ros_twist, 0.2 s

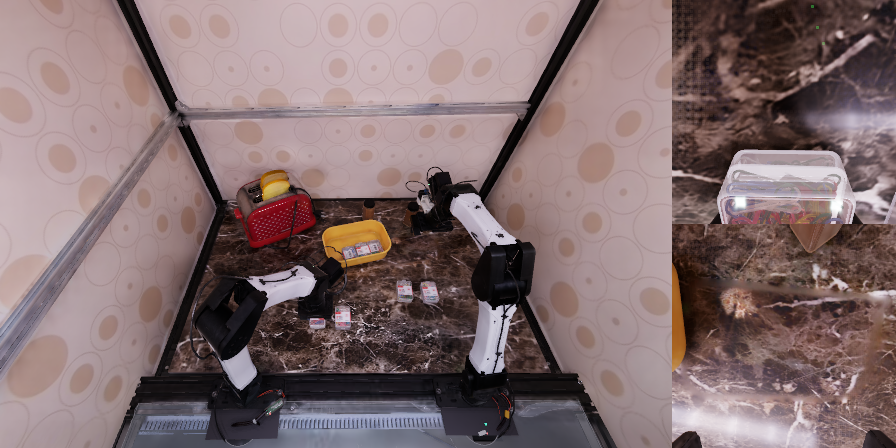R 460 -242 139, 28 8 -96, 17 -98 -3, 79. L 211 122 19, -1 -1 -100, 0 -100 1, 49. Camera -140 57 880, 65 0 -76, 0 -100 -1

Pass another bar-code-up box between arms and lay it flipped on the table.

right_twist: {linear: {x: 0.000, y: 0.000, z: 0.000}, angular: {x: 0.00, y: 0.00, z: 0.00}}
right_gripper: {position: 0.080}
left_twist: {linear: {x: 0.002, y: 0.000, z: 0.001}, angular: {x: 0.01, y: 0.01, z: -0.01}}
left_gripper: {position: 0.006}
